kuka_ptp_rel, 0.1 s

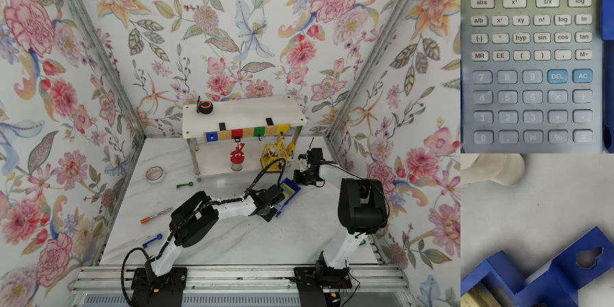R joints -3 106 67 -31 -11 1, 404 -288 38, 33 18 -92, 0 -98 -19, 0. L joints -61 125 88 -28 -4 -13, 262 -130 19, 28 -34 -90, -73 -68 2, 36. Camera -110 31 878, 64 1 -77, 0 -100 -1

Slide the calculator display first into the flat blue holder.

R: PTP_REL {A1 0.01, A2 -0.02, A3 -0.03, A4 0.07, A5 0.08, A6 -0.01}
L: PTP_REL {A1 0.09, A2 0.39, A3 0.64, A4 -0.15, A5 0.14, A6 0.30}
L: GRIP(36.2)
